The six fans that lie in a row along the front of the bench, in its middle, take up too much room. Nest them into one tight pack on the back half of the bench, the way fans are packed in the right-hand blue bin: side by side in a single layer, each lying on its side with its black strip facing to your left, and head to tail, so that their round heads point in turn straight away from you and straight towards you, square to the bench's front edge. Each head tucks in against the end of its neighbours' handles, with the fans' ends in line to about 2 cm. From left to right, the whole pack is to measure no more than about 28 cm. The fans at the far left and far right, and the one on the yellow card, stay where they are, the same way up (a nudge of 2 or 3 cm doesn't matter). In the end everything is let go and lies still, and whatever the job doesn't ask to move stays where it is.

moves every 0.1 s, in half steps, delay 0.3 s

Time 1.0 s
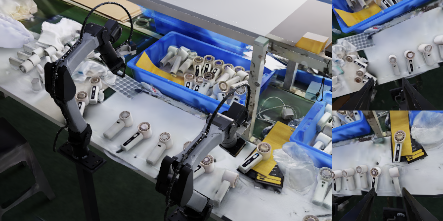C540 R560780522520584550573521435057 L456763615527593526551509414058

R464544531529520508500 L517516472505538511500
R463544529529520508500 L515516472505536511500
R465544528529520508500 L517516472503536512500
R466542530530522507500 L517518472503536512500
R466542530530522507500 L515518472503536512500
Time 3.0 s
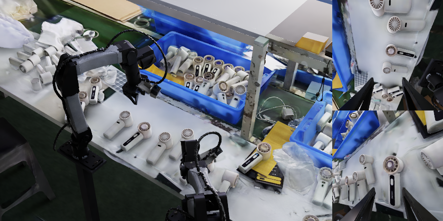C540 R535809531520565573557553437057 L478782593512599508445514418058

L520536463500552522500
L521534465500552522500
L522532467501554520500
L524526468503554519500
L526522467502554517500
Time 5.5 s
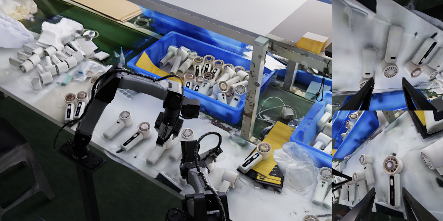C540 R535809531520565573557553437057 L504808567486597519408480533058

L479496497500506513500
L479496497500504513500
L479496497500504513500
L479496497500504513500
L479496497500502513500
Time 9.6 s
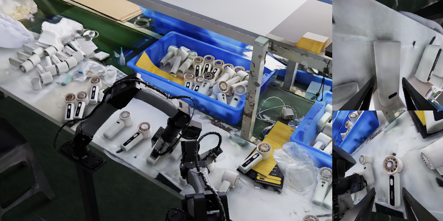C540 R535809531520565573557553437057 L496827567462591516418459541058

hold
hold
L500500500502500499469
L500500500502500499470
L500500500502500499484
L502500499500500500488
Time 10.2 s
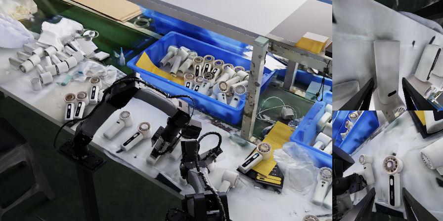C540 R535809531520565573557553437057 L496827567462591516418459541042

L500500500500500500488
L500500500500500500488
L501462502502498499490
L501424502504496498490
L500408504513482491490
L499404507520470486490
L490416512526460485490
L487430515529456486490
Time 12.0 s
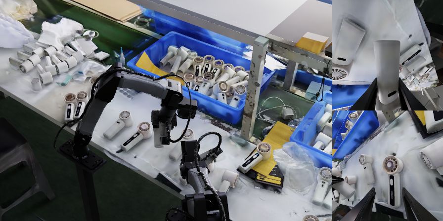C540 R535809531520565573557553437057 L495804577475592530405482476040

L501484566539452474490
L501484566539452474490
L502484568539452474490
L503482570540452473490
L501484571540452473490
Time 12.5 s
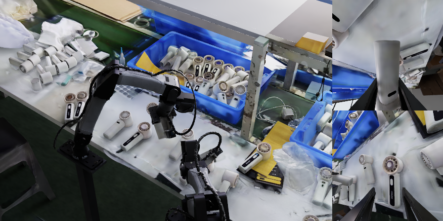C540 R535809531520565573557553437057 L494802587475589539415499448040

L501486571540454473490
L501486571540454473490
L503486570541454475490
L503488570541452475490
L504492572541452475490
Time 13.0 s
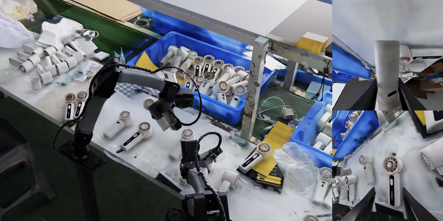C540 R535809531520565573557553437057 L493801596474585547432518429040

L507496572542452477490
L509498573542452477490
L512500574542454477490
L512498574542454477490
L510496575544454476490
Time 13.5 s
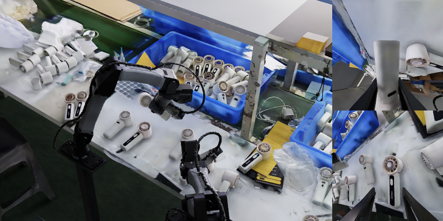C540 R535809531520565573557553437057 L491800607469579554461541418040

L510498575544454476490
L507500572545454478490
L507502572543454479490
L506506571544452481490
L501508571542452482490
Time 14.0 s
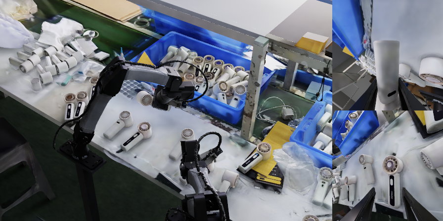C540 R535809531520565573557553437057 L492801618464573558492560420040

L499514565543454483490
L494518561543454483490
L496526551544454485490
L497530544542456486490
L499522534534468492490
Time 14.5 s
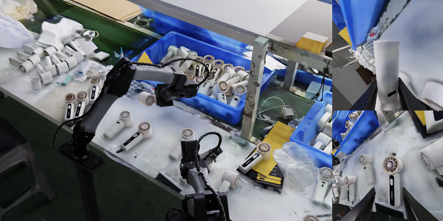C540 R535809531520565573557553437057 L492806627456568558524572434040

L495520527529476495490
L494514525524484499490
L497514526522488500490
L497516526520490504490
L499518525520492504490
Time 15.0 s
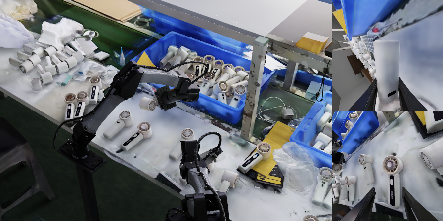C540 R535809531520565573557553437057 L492811630450565557540576449040

L499516525519492502490
L499516525517494503490
L499514525517494503490
L501510524516496505490
L503506523514500506490
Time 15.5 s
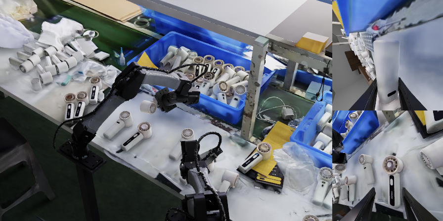C540 R535809531520565573557553437057 L491814631448564556545577455040

L504502522514502506490
L502500521512502507490
L502500521512502507490
L500500518512502505490
L497498513507502505490
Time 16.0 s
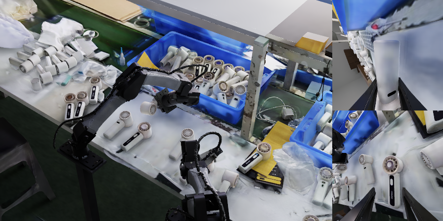C540 R535809531520565573557553437057 L492815632447563557546578457040

L497496508506500504490
L499498503
hold
hold
hold
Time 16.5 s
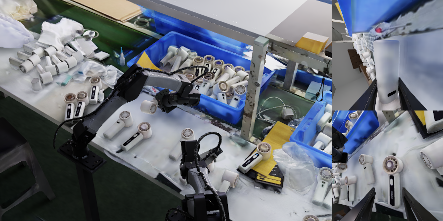C540 R535809531520565573557553437057 L492815634446559561545581461040

hold
hold
hold
hold
hold
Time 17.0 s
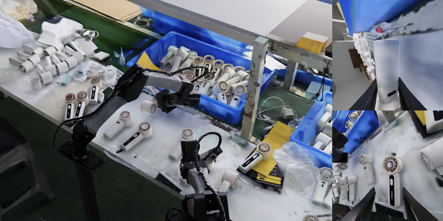C540 R535809531520565573557553437057 L491815634446558560544581461040

L500514500499502498490
L500524500498504496490
L500530500500506496490
L502530499500506496490
L505520502501506493490
L509514505503506492490
L506514504503506492490
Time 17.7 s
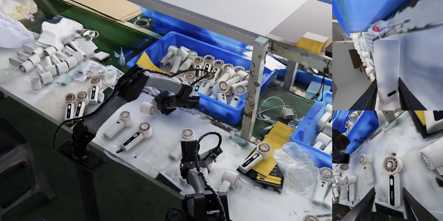C540 R535809531520565573557553437057 L490820633446559561543581460040

L505512502503506492490
L506504504503504492490
L506494504503504492490
L508494503502502490490
L508494503504502489490
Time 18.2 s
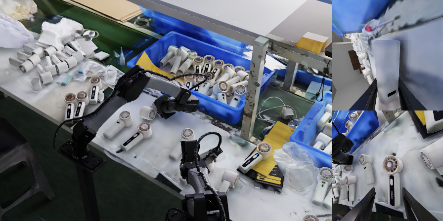C540 R535809531520565573557553437057 L490824634447558562542581459040

L510492502504500489490
L510492502504500489490
L510494502502500490490
L508494503502500490490
L507494501502500490490
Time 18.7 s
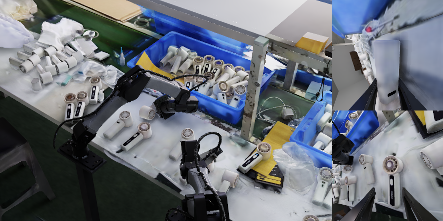C540 R535809531520565573557553437057 L490824634448558563541581459040

L504496500
hold
hold
L498502496
L498502496
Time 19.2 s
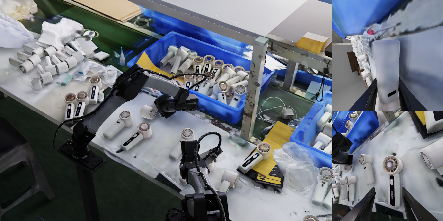C540 R535809531520565573557553437057 L491823634451559564546580460040

L496502497
L496500497
L496502497
L498500496
L496502497
L496500497
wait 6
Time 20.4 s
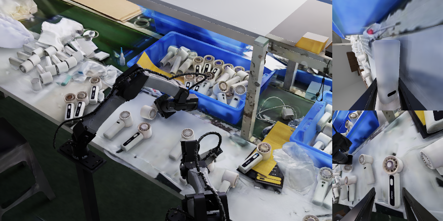C540 R535809531520565573557553437057 L491823634451560563545579460040

L500500500501500502514
L500500500501500502514
L501500502501500502511
L499500503
hold
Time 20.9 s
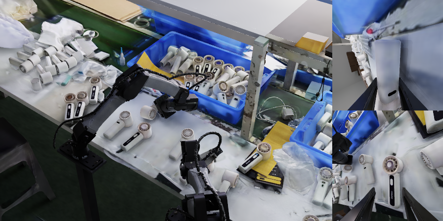C540 R535809531520565573557553437057 L491823634451560563545579459052

hold
L516484492
L531470478
L536464464496500487500
L534474447488500475500
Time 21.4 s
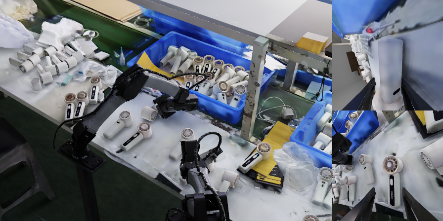C540 R535809531520565573557553437057 L491821633450560562546579460053

L521492434477500467500
L521490429474500457500
L532492429476500447500
L542500426477500444500
L548510425474500443500
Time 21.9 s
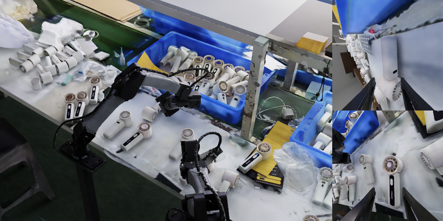C540 R535809531520565573557553437057 L495815625458569559554571455053

L548514425474500443500
L551512426474500443500
L552506425474502442500
L557502425475502441500
L556502423475502439500
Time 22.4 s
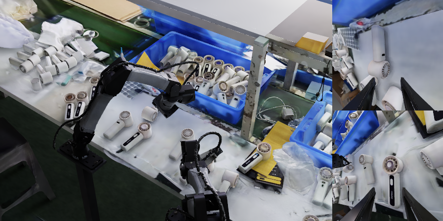C540 R535809531520565573557553437057 L498813612480585549572546448053

L559500424475502439500
L560498424473502440500
L563496424475502439500
L563494424475502439500
L563492424475502439500
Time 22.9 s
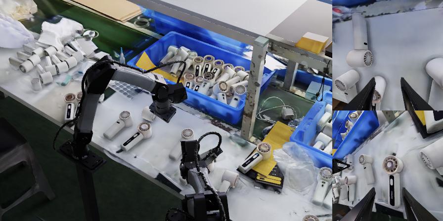C540 R535809531520565573557553437057 L501812598507593537581516444053

L563486424475504439500
L559486447481504452500
L558484449482504453500
L558484454484504454500
L549488449483504457500
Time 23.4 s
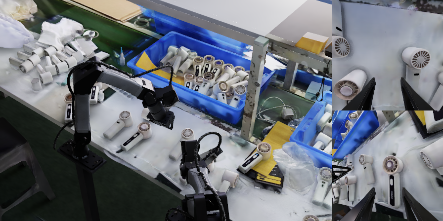C540 R535809531520565573557553437057 L506812585534591524582484444053

L543484461487504464500
L545480469490504465500
L543480470491504469500
L538484468490506471500
L536484469490506471500
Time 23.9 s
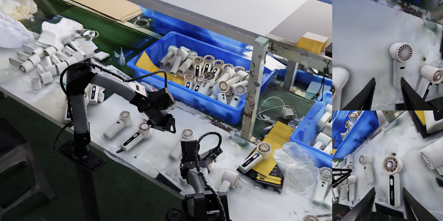C540 R535809531520565573557553437057 L509811579547586519579469447053

L535484472490506471500
L534484470491506473500
L535482472493506472500
L533482477495506476500
L530484483495506480500
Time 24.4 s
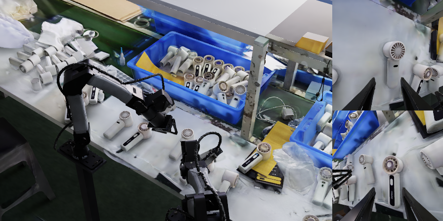C540 R535809531520565573557553437057 L510811575554582516576460449053

L529484486497506484500
L525486488497506486500
L525486488497506486500
L525486488497508486500
L522488489498506487500
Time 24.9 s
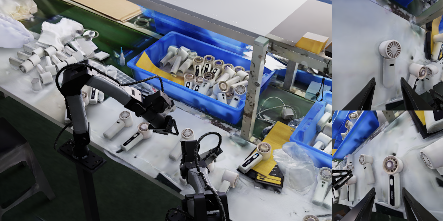C540 R535809531520565573557553437057 L511811574558580515574456450053

L516492492500506491500
L509496496501504493500
L504498500
hold
hold
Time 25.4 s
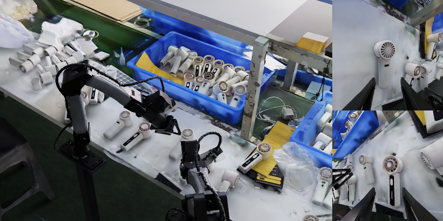C540 R535809531520565573557553437057 L514809572563577512570451448053

hold
hold
hold
L508528503501498502505
L515552504501498502505
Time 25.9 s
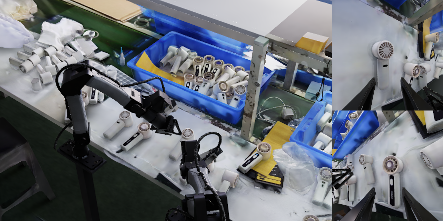C540 R535809531520565573557553437057 L514809572564576512569451447053

L520572504
L517580503501498506500
L513556505
L521536506
L523528506
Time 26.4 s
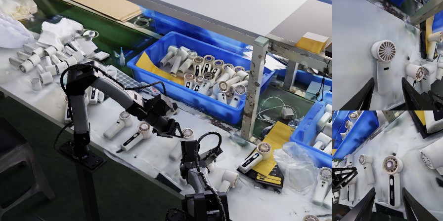C540 R535809531520565573557553437057 L516817572562577512570452447057

L521534506
L519532506
L521524507
L523518506
L526516507
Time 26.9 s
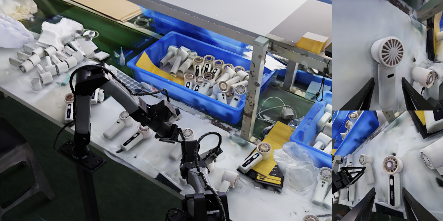C540 R535809531520565573557553437057 L519823573562577512570452447057

L526514507
L524510508
L517508507
L514506506
L512506505
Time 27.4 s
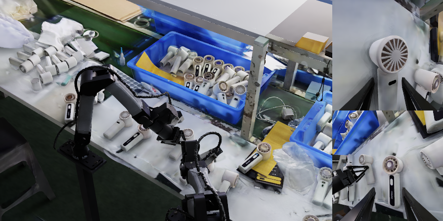C540 R535809531520565573557553437057 L521825573563577512570451447057

L512508505
L512508505
L509506505
L504504503
hold
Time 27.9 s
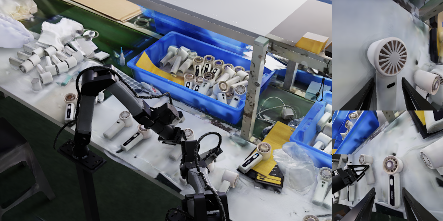C540 R535809531520565573557553437057 L522826573563577512570451447057

hold
hold
hold
hold
L500500500497500499470
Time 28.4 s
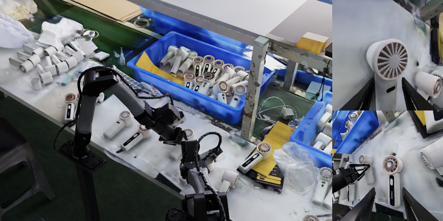C540 R535809531520565573557553437057 L523826573562577513570452447057

L500500500497500499470
L500500500497500499484
L501500497499500498488
L501500497499500498488
L501500497499500498488
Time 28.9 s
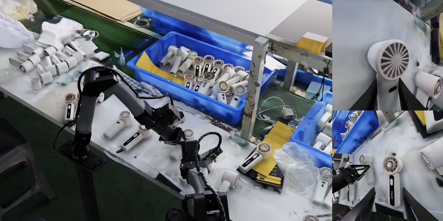C540 R535809531520565573557553437057 L523826573562577513570452447040

L499470503504500507490
L501442506510500515490
L501426524518498527490
L501416544526498534490
L494426561531498540490
L482446573535498548490
L470476579534496557490
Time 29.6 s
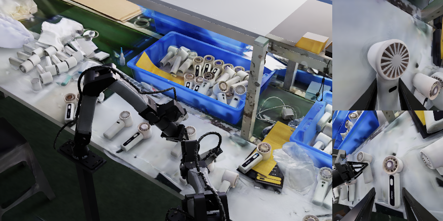C540 R535809531520565573557553437057 L527816576554582518575462446040

L458496587535496563490
L452498588535496563490
L450488589536498560490
L448482590535498558490
L447480591537498558490
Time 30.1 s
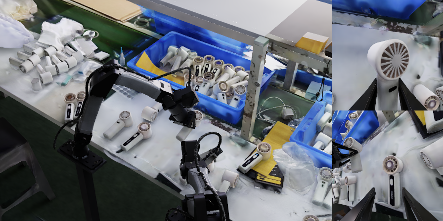C540 R535809531520565573557553437057 L529810590532589534582493443040

L441484589538498559490
L434486588537498562490
L431488587537496562490
L427486587537496562490
L421490584539498561490
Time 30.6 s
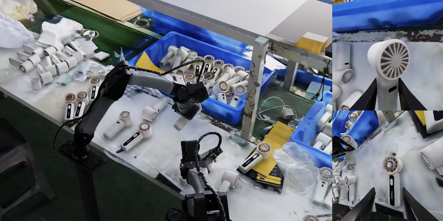C540 R535809531520565573557553437057 L526809605507586550580525446040

L416492579539498561490
L415498562537498558490
L424498549535498552490
L431496536532500547490
L443492524523500538490
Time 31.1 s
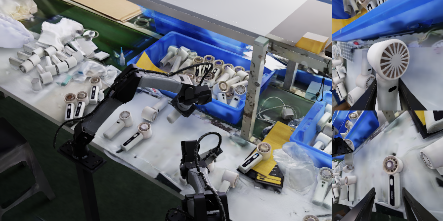C540 R535809531520565573557553437057 L517813618484576563571553454040

L443496519520500537490
L446496518519500533490
L445498516519500533490
L446498513518498531490
L451496513518498531490
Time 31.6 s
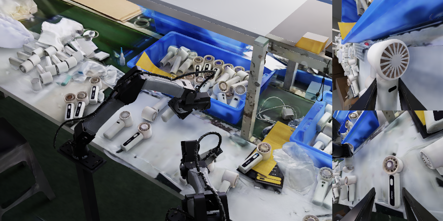C540 R535809531520565573557553437057 L512815621474566571562567460040

L451494513517498530490
L450494511518498531490
L453492510516500528490
L460488509515500526490
L464484509511500523490
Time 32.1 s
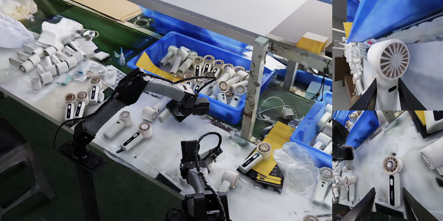C540 R535809531520565573557553437057 L509817622469560574558573464040

L469480509511500519490
L470480508510500520490
L470480508510502520490
L472482507509502518490
L478488504505500515490
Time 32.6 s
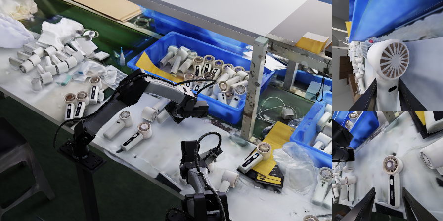C540 R535809531520565573557553437057 L507817623467557575555576466040

L486490503503500510490
L492492502
hold
hold
hold
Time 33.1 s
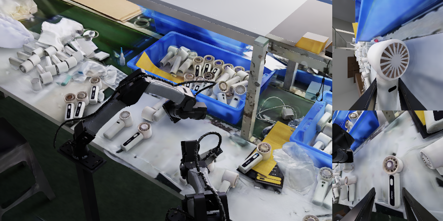C540 R535809531520565573557553437057 L503816624463552577549581469040

hold
R502528508 L501518502496498497490
R503554514 L499532503496498495490
R503570519 L497542504493496495490
R500558522 L497550504491496495490
R497520530513496500500 L500544500491498495490
R500498540518496500500 L497536499492498497490
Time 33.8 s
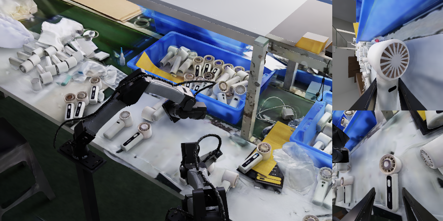C540 R536818531521569569556549433057 L503817624463552577550581469040

R502494541516496501500 L497528499492500497490
R503500538513496500500 L496524500492500497490
R502506530508496498500 L496522500492500497490
R498502528508496498500 L498518501494500496490
R499498525511496499500 L500512500494500496490
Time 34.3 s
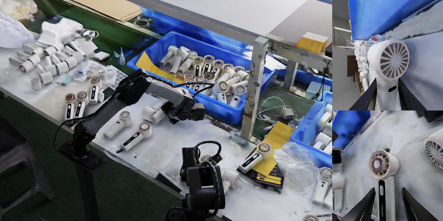C540 R537825535521569570555550434057 L501821626461553576550581469040

R501498524509496500500 L500510500496500495490
R503502523508496498500 L500510500494500496490
R502502517505496497500 L500508500495502494490
R498502510 L502506499495502494490
R498504501 L504502498495500494490
